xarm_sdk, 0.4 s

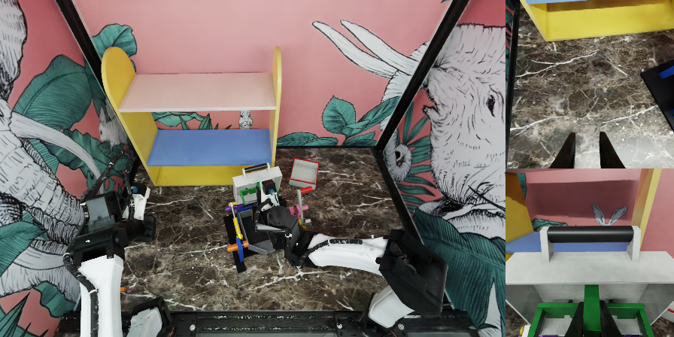R 338 13 233, 96 29 -8, 29 -96 -1, 12. L 237 336 223, 64 -6 -77, -10 -99 0, 21. Camera -112 36 878, 64 0 -77, -1 -100 0
right.set_servo_cartesian([337.6, 13.3, 232.7, -169.7, -85.4, 6.3])
right.set_gripper_position(108)
left.set_servo_cartesian([236.9, 335.9, 222.7, -179.9, -40.1, -5.9])
left.set_gripper_position(196)

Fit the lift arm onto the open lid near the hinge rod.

right.set_servo_cartesian([346.2, 15.2, 243.0, -181.0, -84.1, 17.9])
right.set_gripper_position(0)
left.set_servo_cartesian([236.8, 335.9, 222.3, -180.0, -40.0, -5.9])
left.set_gripper_position(188)
